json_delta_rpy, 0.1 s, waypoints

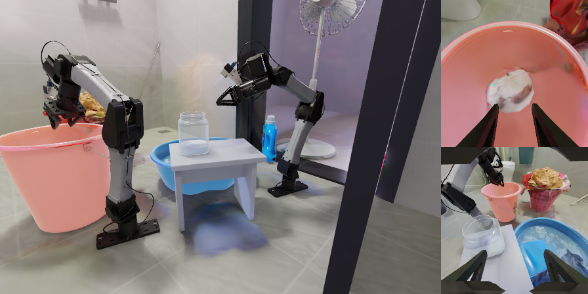R 71 -28 429, 44 81 -38, 88 -48 -1, 92. L 223 513 358, 49 35 -80, 58 -82 -1, 52. Camera -700 341 533, 85 -41 -32, -43 -90 0

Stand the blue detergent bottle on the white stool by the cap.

{"right": {"position": {"x": 27.2, "y": -27.6, "z": -24.1}, "rotation": {"roll": -2.1, "pitch": 0.2, "yaw": -7.9}}, "left": {"position": {"x": 2.7, "y": 0.9, "z": 3.8}, "rotation": {"roll": 0.0, "pitch": -0.4, "yaw": 0.0}, "grip": 0.58}}
